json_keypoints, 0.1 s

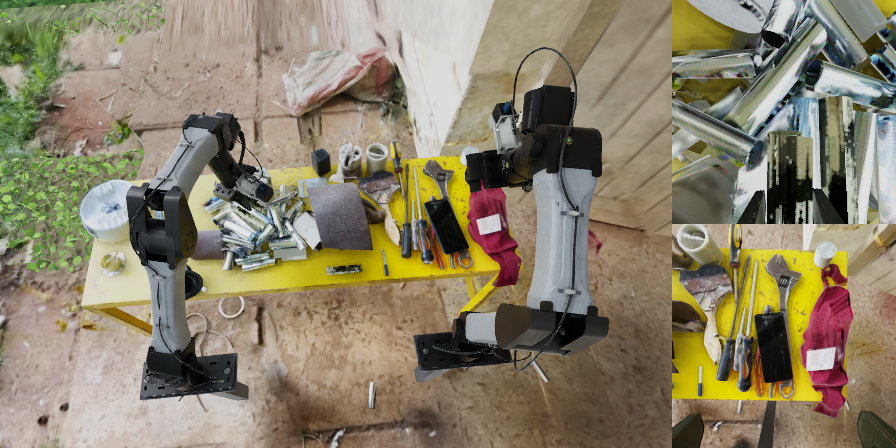R 274 -354 299, 44 0 -90, 2 -100 1, 92. L 394 160 74, -21 -27 -94, -81 59 1, 29. Camera -133 -22 948, 45 -3 -89, -9 -100 -2
{"right": {"points": [221.6, -354.1, 407.0, 273.4, -298.2, 298.7, 275.6, -410.4, 299.9]}, "left": {"points": [419.0, 192.1, 186.8, 374.0, 174.2, 74.3, 413.4, 145.6, 73.7]}}

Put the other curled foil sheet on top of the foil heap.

{"right": {"points": [221.6, -354.1, 407.2, 273.5, -298.2, 298.9, 275.6, -410.3, 300.1]}, "left": {"points": [418.1, 190.9, 190.2, 372.9, 173.7, 77.6, 412.8, 144.7, 76.9]}}
